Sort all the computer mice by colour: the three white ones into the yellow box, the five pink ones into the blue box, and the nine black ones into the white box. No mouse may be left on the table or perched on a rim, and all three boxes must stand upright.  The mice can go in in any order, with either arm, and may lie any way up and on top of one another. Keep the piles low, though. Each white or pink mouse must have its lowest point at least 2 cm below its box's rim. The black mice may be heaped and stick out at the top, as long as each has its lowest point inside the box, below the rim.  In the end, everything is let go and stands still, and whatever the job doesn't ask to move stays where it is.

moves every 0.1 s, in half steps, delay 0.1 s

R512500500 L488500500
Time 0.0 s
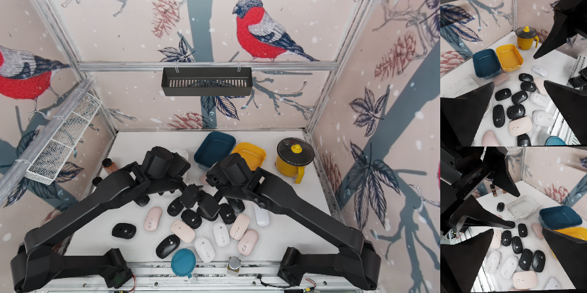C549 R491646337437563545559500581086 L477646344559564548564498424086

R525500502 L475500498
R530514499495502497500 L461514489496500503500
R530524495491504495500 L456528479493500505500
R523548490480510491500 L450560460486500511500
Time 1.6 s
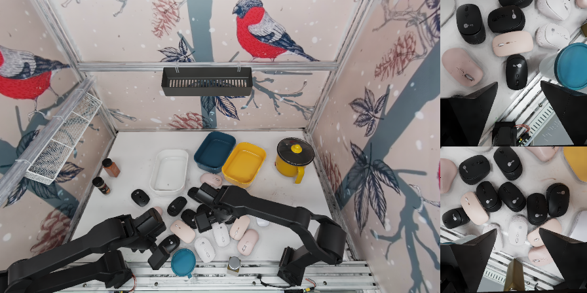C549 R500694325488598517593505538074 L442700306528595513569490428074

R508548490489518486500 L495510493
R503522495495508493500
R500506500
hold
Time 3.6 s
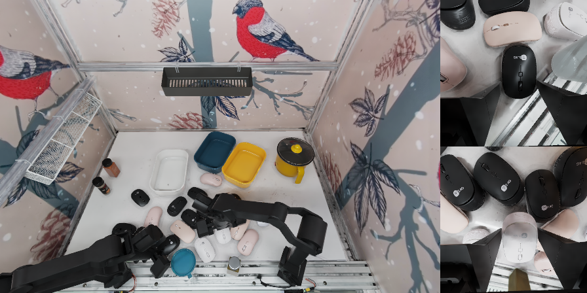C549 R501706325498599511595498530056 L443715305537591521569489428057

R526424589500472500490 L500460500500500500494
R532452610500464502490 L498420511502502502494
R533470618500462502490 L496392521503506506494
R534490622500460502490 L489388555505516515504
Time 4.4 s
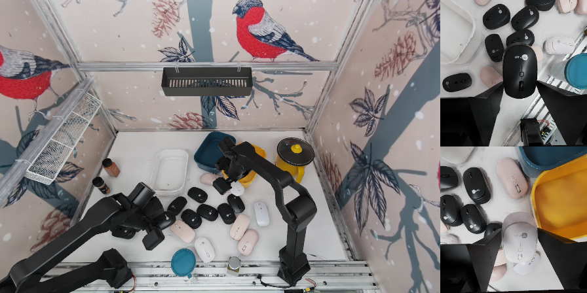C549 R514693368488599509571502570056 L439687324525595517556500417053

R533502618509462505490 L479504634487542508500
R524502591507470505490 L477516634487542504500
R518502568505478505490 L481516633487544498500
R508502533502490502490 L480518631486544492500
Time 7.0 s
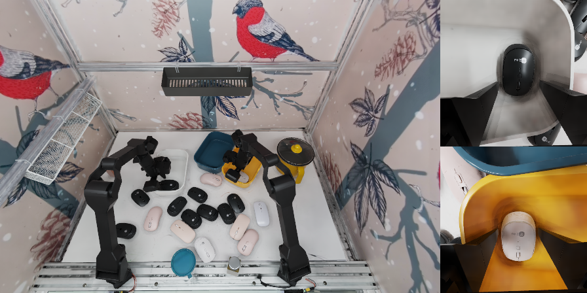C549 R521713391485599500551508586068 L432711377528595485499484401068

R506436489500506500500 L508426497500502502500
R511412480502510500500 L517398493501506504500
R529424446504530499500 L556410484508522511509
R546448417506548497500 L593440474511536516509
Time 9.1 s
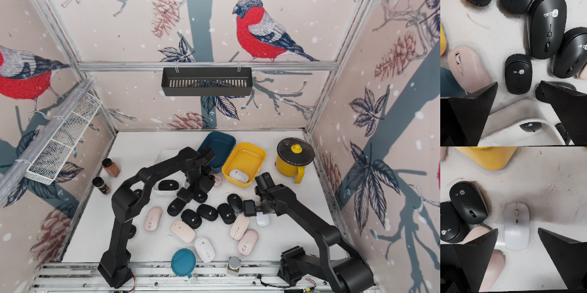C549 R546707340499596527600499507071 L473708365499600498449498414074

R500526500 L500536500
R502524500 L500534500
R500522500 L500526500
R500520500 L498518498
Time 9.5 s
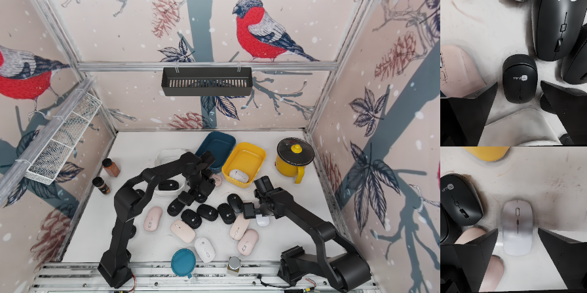C549 R546712340499596527600499507071 L473714365499600498449498414074

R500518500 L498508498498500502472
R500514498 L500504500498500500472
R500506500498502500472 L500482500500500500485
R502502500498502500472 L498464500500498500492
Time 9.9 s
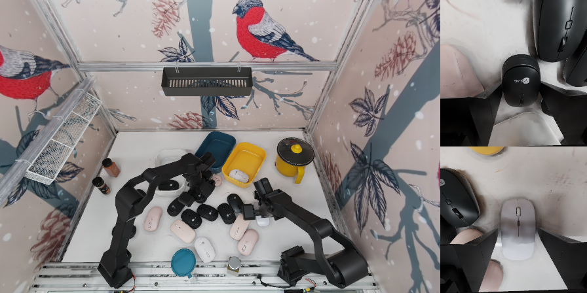C549 R546715340499596527600499507065 L473716365499600497449497414055

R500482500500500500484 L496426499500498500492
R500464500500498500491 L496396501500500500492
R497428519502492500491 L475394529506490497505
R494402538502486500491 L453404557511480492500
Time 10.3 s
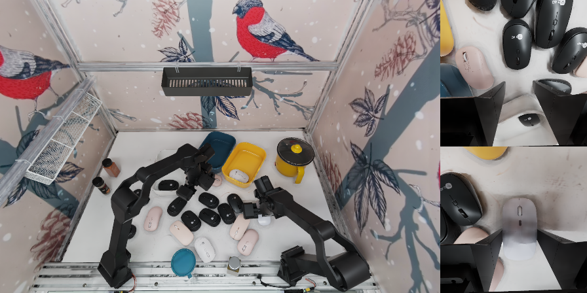C549 R546710341499597526600499508052 L473700366500600498450498413047

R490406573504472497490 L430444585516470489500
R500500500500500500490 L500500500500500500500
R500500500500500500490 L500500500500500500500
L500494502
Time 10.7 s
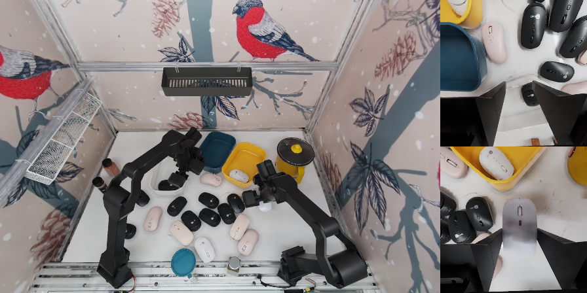C549 R545699347497596527599498515052 L467691374503600503459504409045

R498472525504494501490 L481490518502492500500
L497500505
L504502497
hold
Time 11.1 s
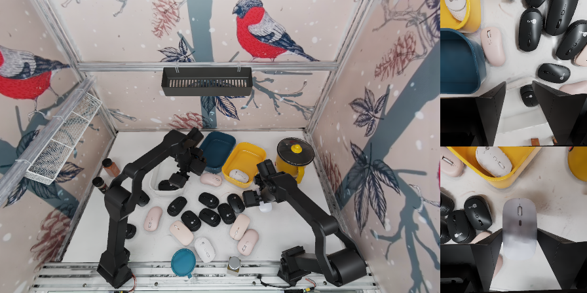C549 R546698348497596527599498517052 L466690375504600504460505408045

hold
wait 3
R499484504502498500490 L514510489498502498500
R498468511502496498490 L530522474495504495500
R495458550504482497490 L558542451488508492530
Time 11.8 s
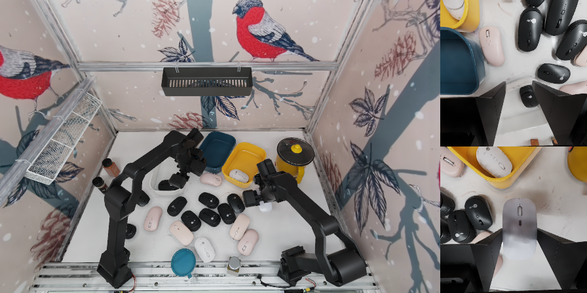C549 R545696348497596527598498517052 L467691374504600503460504409045

R493456585508468497490 L580556433484512489530
R489472612511458494490 L574554438486510490517
R487486622511454492490 L558544451489508494500
R488500628513454492490 L528522477493504497500
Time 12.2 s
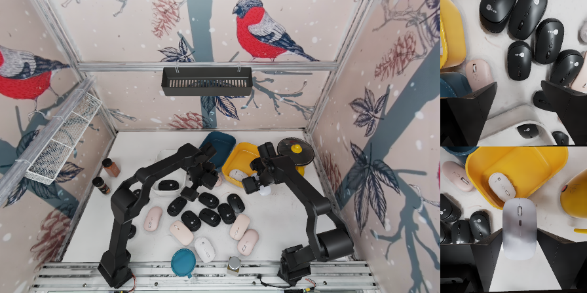C549 R544690366493595530592494539052 L481701362510599493454499411076

R488502628513454492490 L509506492
R488506628515454491490
R486506628515454491490
R487508624515456491490
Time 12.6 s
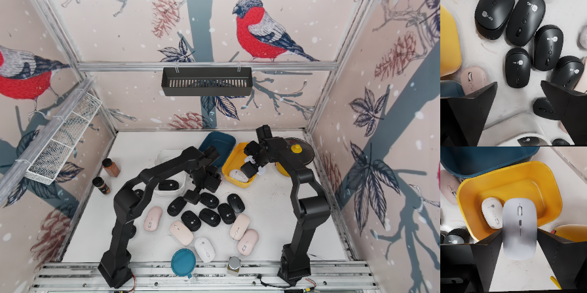C549 R542691392488593535574485565052 L483703360511599491453497412075

R489508622517456491490
R490504595515466491490
R494502570511476494490
R496500535504488497490
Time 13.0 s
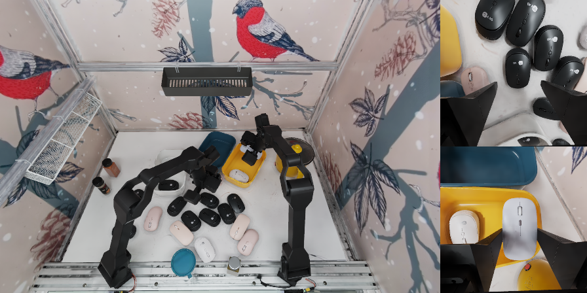C549 R540694414482590540554475581052 L483703360511599491453497412075

R498498513
hold
hold
hold
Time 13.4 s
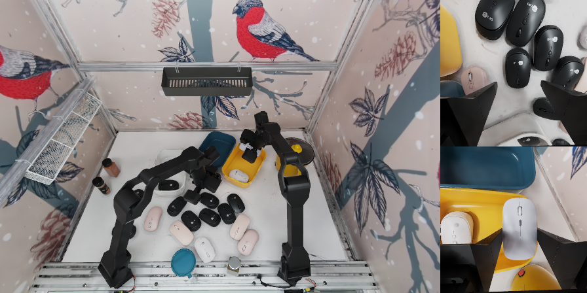C549 R539694417481590539550474583052 L483703360511599491453497412075

hold
R500512500498500500490 L502520500
R502524500496502499490 L502540500
R502552500487502498490 L502546500
R502572500481500497490 L500542500
R504572499481500495490 L500536500
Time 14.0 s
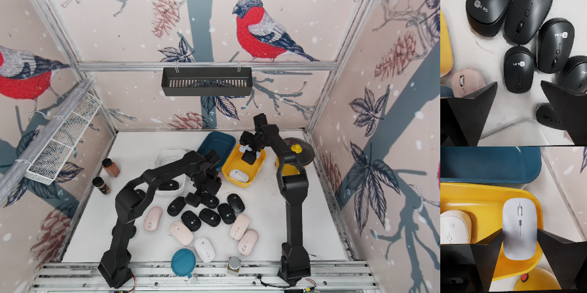C549 R539701417482592535551479584052 L483710360511599491453497412075

R500562500485500497490 L500532498
R500540502492500499490 L500524498
R500524502 L500518500
R500508502500500500514 L500508500500500500471
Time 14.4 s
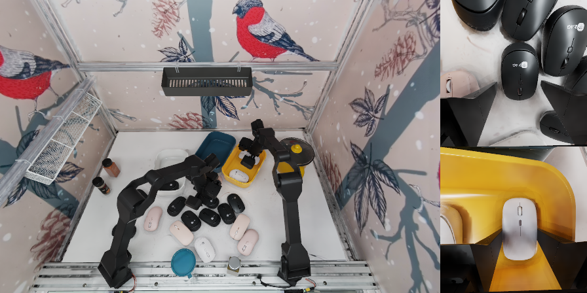C549 R540712417484595526551486585052 L483715360511599491453497412075

R500502502502500500512 L498504500500500500471
R500484500506500501509 L498482498498500500485
R500470498511500502500 L500460498498500500493
R491434481505502503500 L485426517504494497493
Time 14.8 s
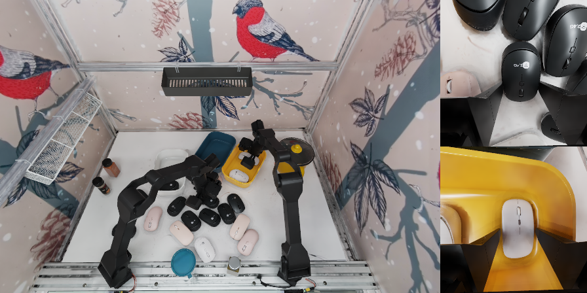C549 R540711417483594528551484585062 L483714360511599491453497412054

R481408463494504503500 L465400535505490495493
R459418426485506507500 L436412564511482492490
R443446394475508508500 L415438584513476494490
R435476384468510506500 L403470594515472493490
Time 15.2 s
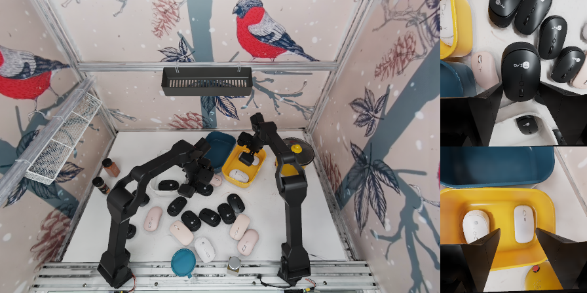C549 R534695407481595525554489584062 L474697368514599496461502408054

R434490382462510503500 L402484599517472493504
R434502380464510500500 L400498599517472495500
R432506380467512500500 L400502601517472495490
R434510380469512497500 L402502599515472495490
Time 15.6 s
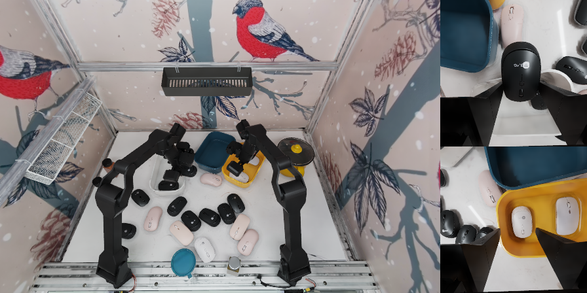C549 R521693384481598503560509579062 L454694389518598511481515403054

R432514378471512495500 L402502599516472497504
R434516380472512491500 L422502577512478498500
R434518380471512487500 L441500557510484498490
R436518379473512482500 L473500529506494499490
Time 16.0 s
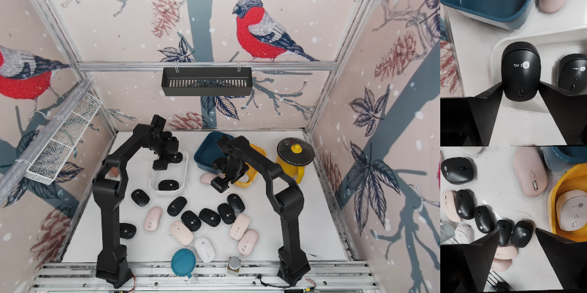C549 R505696357486598483568522570062 L435695407517596524499525403054

R436518379474512480500 L492502510
R434518380477512476500 L502502500500500500504
R434518380481512473500
R436516381487510470500
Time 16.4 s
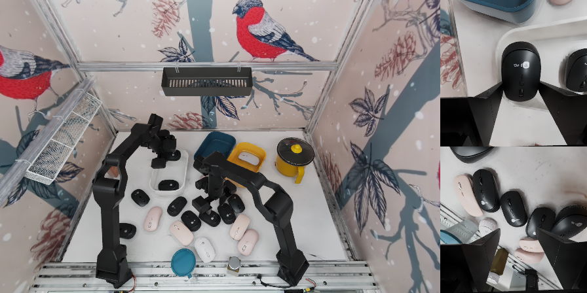C549 R494699336498595470576521562062 L434695408517595525499526403054

R439514383488510468500 L500500500500500500490
R452512409491508473500
R464510431496504478500
R482504469498502490500 L500500500500500500504
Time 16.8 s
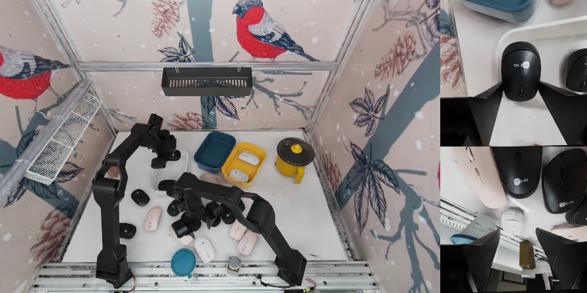C549 R482701316515592463582509556062 L434695408517595525499526403053

R494500489
hold
L500500500500500500490
hold
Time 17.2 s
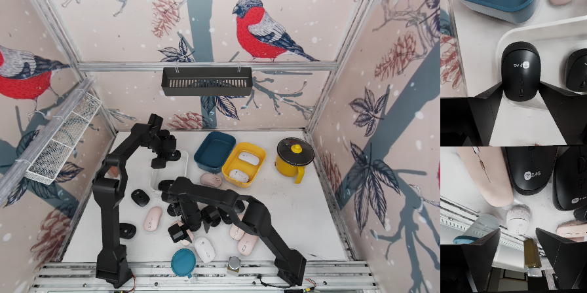C549 R481701313518591463583506555062 L434695408517595525499526403054

hold
L500500500500500500504
R500520500
R502538498500502498500
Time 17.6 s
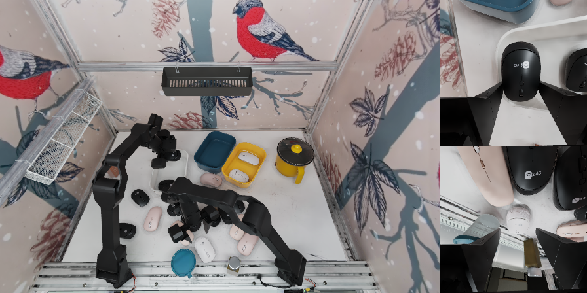C549 R481702313518591463583506555062 L434695408517595525499526403054

R504544497 L500500500500500500490
R502542500
R500534500 L500510500496500501490
R498532500 L500522500494500501504
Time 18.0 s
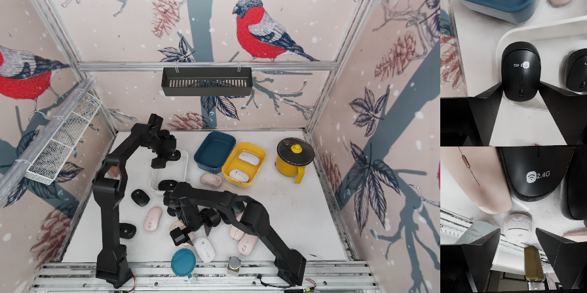C549 R481710313518591463583506555062 L434696408517595525499526403053

R500524500 L500550500486500502500
R500516500 L500570500480500503500
R500508500500500500483 L500572500480500503490
R500502500500500502483 L500562500484500503490
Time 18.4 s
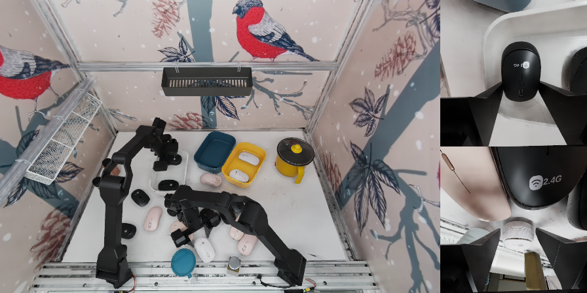C549 R481714313518591463583506555059 L434706408515598515499516401054

R500480500500500500491 L500540502492500501490
R502462500500500500492 L500524502498500500504
R508426513503512504492 L500510500500500500515
R516402524507522505492 L500504500500500500514
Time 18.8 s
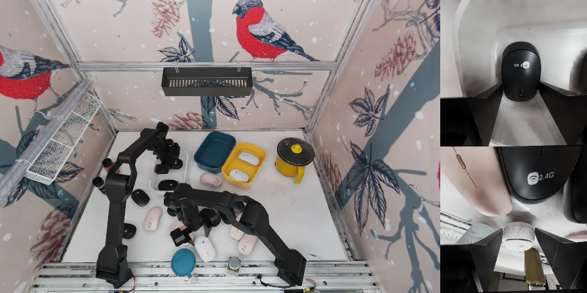C549 R481709313517591463584507554054 L434714408514598510499511401055

R531404551511546504490 L500488500506500499510
R545418571513562504490 L498472500512500498500
R558442589510578500490 L506436489514502498500
R562460597510584496490 L517406479514504498500
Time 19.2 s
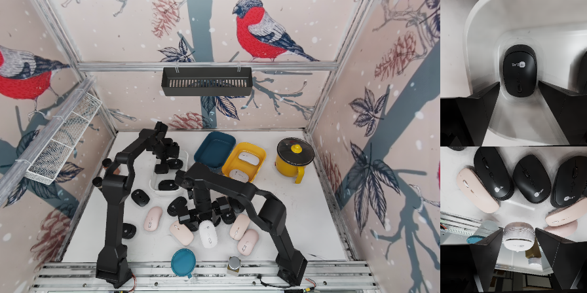C549 R489691323503594466597505524053 L434710408515598515499516401066

R562478601506586491490 L543416444500510500500
R562486599502586487490 L562442416486518502500
R564496600503588491504 L575476397480522503509
R565502604505590495500 L579492395481522505509
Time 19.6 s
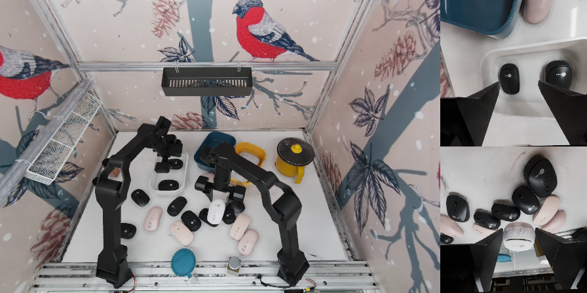C549 R501686341491596472594499465053 L444694396516598512490514401069

R567508604506592497490 L581506396487522504500
R565510606506592499490 L581514392490522502500
R565510604504590499490 L581520392494524501500
R565510604502590500490 L581524394494524501500
